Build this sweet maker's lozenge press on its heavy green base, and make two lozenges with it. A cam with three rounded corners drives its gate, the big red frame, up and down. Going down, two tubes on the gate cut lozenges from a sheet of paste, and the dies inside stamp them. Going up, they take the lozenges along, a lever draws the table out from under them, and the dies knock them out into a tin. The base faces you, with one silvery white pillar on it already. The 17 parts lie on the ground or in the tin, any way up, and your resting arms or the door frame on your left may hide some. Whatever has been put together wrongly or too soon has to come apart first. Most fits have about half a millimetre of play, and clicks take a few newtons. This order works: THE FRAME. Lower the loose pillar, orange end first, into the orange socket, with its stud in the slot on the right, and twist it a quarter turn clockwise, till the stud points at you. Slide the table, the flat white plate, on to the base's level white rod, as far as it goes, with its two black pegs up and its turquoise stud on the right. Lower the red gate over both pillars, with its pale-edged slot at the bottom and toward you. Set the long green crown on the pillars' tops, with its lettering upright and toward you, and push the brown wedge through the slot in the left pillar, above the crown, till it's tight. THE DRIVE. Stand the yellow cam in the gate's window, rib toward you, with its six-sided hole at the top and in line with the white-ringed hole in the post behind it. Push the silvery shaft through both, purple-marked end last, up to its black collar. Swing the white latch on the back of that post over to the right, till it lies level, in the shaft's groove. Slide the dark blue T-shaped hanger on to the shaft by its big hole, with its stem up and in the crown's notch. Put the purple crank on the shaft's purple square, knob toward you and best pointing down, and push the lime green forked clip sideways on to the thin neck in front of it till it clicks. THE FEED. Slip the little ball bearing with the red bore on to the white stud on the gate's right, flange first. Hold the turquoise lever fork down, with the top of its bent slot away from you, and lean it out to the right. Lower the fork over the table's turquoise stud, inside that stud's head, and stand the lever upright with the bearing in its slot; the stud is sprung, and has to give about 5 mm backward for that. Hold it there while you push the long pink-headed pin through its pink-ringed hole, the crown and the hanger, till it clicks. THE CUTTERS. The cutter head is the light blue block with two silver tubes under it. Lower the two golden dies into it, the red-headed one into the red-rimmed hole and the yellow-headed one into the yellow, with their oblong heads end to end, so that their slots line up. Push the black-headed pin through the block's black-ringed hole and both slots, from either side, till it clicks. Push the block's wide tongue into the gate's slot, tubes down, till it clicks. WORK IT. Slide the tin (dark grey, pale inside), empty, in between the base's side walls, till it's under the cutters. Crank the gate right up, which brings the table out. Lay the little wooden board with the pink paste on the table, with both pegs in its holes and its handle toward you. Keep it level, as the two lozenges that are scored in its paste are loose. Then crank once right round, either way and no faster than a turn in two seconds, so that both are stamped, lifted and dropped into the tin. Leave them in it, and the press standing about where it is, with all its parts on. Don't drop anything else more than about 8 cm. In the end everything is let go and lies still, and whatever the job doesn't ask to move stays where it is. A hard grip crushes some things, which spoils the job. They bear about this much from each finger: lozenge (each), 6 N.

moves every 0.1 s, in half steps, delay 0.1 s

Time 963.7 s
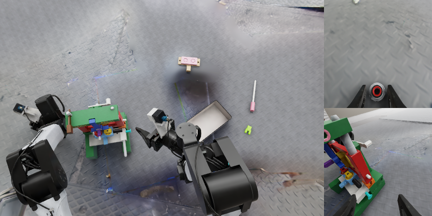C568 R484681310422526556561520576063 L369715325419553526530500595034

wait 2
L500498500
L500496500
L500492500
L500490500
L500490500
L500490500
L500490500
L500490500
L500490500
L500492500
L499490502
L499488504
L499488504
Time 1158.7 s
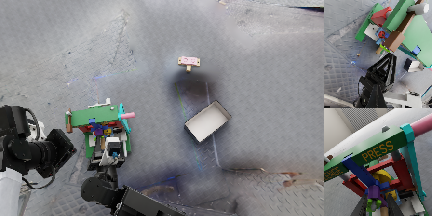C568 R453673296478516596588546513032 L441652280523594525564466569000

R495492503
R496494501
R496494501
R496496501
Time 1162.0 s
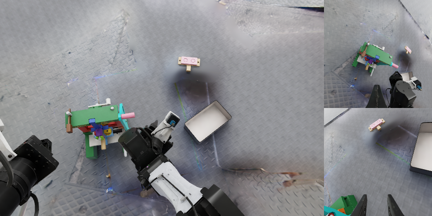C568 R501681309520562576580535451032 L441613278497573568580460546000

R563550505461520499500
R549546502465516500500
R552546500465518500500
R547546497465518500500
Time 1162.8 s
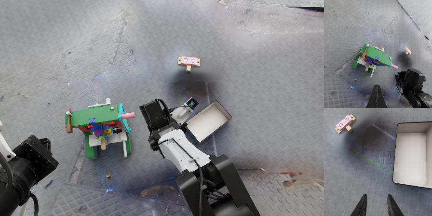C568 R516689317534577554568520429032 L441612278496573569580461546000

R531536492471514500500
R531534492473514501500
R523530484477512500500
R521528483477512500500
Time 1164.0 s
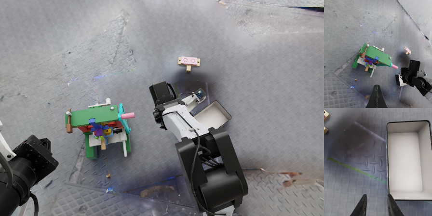C568 R524695323540585534558506419032 L441612278496573569580461546000

R511518476485508500500
R507516475487506501500
R504514478489506501500
R506514479489504501500
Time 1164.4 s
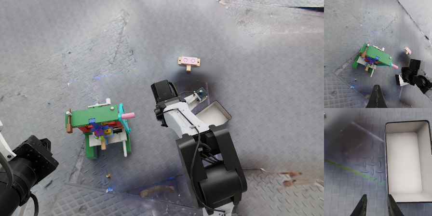C568 R524696323540586533557505418032 L441612278496573568580461546000

R506514479489504501500
R505512481492504500500
R504508487494504500500
R502504492
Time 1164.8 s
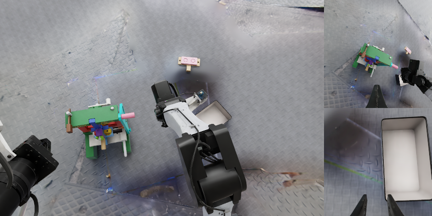C568 R525697321540587529556502417032 L441612278496573568580461546000

hold
hold
hold
hold
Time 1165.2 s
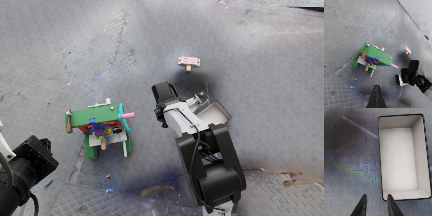C568 R525698320541587527555501416032 L441612278496573568580461546000

hold
R504510501500496500500
R509520498500494500500
R514532496500490500500
R515540490498488499500
R511534491498488499500
R505528497500490500500
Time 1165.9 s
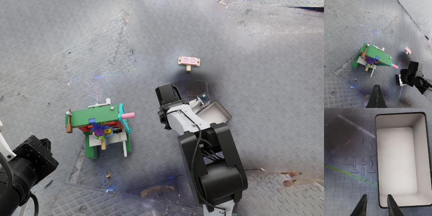C568 R527701319540587528556501417032 L441612278496573568580461546000

R499524502500492500500
R500526500501494498500
R503528497
R503522497
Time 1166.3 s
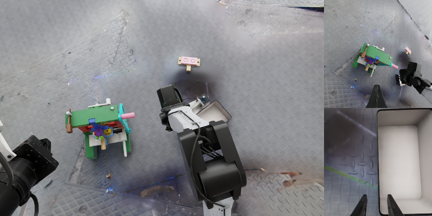C568 R528704320539587529557502418032 L441612278496573568580461546000

R503520497
R505522495
R505522495
R506518493
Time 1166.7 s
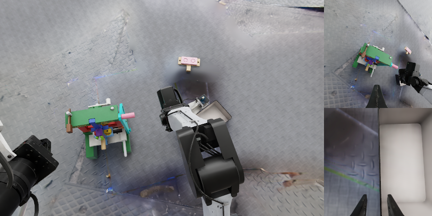C568 R528707321539587530558502418032 L441612278496573568580461546000

R504512493
R503508490
R503508490
R503508490
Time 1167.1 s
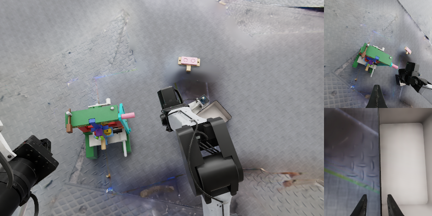C568 R528708321539587530558502418032 L441612278496573568580461546000

R502506492
hold
hold
R500500500500500500469
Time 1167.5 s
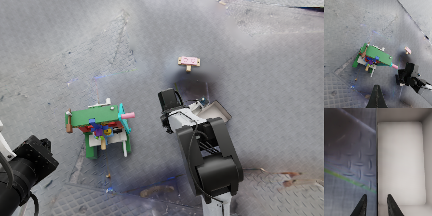C568 R528709320539587529559501419032 L441612278496573568580461546000

R500500500500500500469
R500500500500500500488
hold
hold
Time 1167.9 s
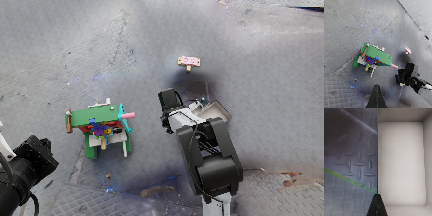C568 R528709320539587529559501419002 L441612278496573568580461546000

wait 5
R501488498
R501476498
R497456495
R494436492
R493438496
R493446502
R496464505
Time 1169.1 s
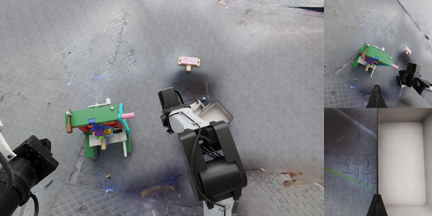C568 R529705318539588528559499419002 L441612278496573568580461546000

R496472505
R496472507
R495472509506502502499
R495474511506502502499
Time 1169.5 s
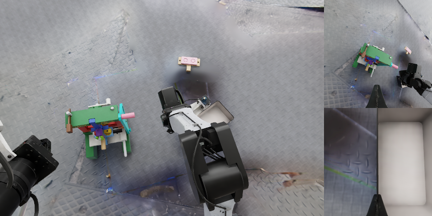C568 R529704318539588527559499419002 L441612278496573568580461546000

R495480511
R495486511
R496492507
R496496505
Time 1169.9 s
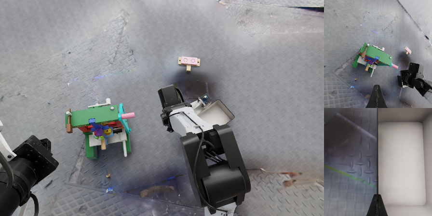C568 R528701319539588528558500419002 L441612278496573568580461546000

R497498503
hold
hold
hold
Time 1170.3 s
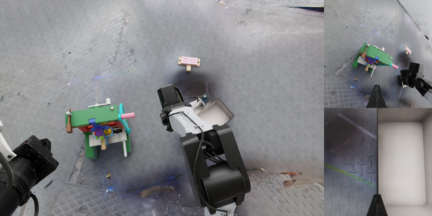C568 R528701319539588529558501419002 L441612278496573568580461546000

hold
R483486480500492500499
R466474459498486499499
R456466444498482499499
R453468432496480499499
R459476426492482498499
